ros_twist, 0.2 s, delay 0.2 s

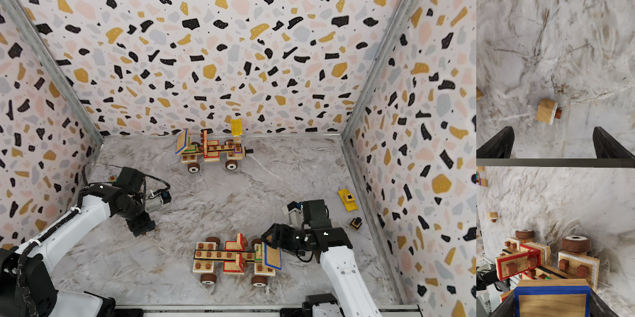R 194 -186 129, 28 63 -73, -3 -75 -66, 63. L 285 221 112, 24 -7 -97, -86 -48 -18, 77. Camera -118 -107 907, 63 2 -77, 0 -100 -3

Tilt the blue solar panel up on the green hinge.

right_twist: {linear: {x: 0.006, y: -0.002, z: -0.003}, angular: {x: -0.01, y: 0.00, z: -0.04}}
right_gripper: {position: 0.028}
left_twist: {linear: {x: 0.009, y: 0.002, z: 0.005}, angular: {x: 0.00, y: 0.01, z: 0.03}}
left_gripper: {position: 0.074}
